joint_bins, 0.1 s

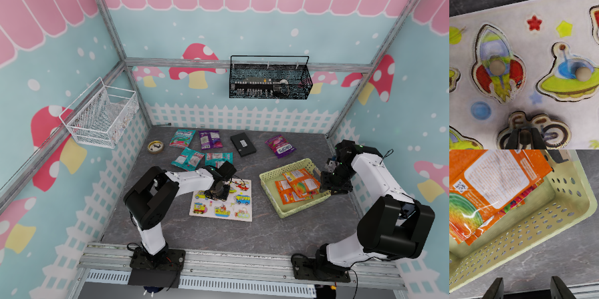R joints -11 89 74 -76 0 -1, 261 -354 144, -2 0 -100, -17 -98 0, 43. L joints -40 101 58 -34 -6 -26, 278 94 28, 24 -7 -97, -23 -97 1, 11. Camera -117 55 833, 64 3 -77, 6 -100 1

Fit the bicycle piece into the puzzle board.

128 128 128 128 128 128 120 128 129 128 127 128 129 17
